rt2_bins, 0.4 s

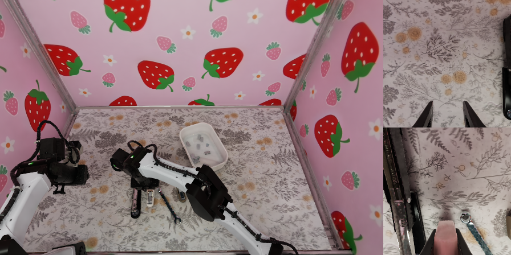R 275 108 54, 17 -2 -98, 2 -100 2, 22. L 270 343 142, 41 0 -91, 1 -100 0, 39. Camera -121 -59 885, 64 0 -77, -1 -100 0

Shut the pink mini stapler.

0 117 126 133 127 78 126 214 128 128 128 128 128 128 149
